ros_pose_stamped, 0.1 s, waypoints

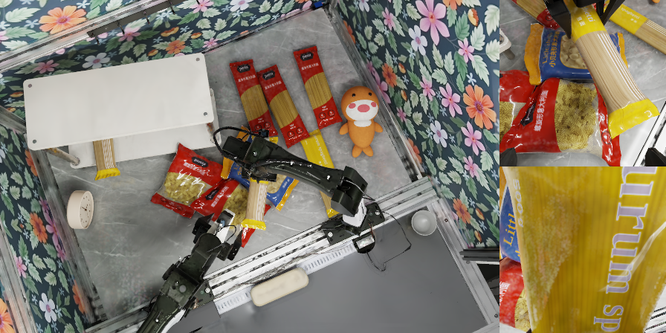R 257 -82 156, -5 -2 -100, -51 -86 5, 57. L 149 77 231, 42 -61 -67, -82 -58 1, 92. Camera 51 44 1524, 17 -7 -98, -41 -91 0
right_pose: {position: {x: 0.2571, y: -0.0822, z: 0.1563}, orientation: {x: 0.964, y: -0.265, z: -0.022, w: 0.019}}
right_gripper: {position: 0.0568}
left_pose: {position: {x: 0.1492, y: 0.0771, z: 0.2308}, orientation: {x: 0.813, y: -0.419, z: 0.357, w: 0.189}}
left_gripper: {position: 0.0922}

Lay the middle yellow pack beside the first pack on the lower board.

right_pose: {position: {x: 0.2420, y: -0.0448, z: 0.1693}, orientation: {x: 0.899, y: -0.437, z: -0.002, w: -0.002}}
right_gripper: {position: 0.0379}
left_pose: {position: {x: 0.1498, y: 0.0813, z: 0.2265}, orientation: {x: 0.817, y: -0.414, z: 0.358, w: 0.181}}
left_gripper: {position: 0.0923}
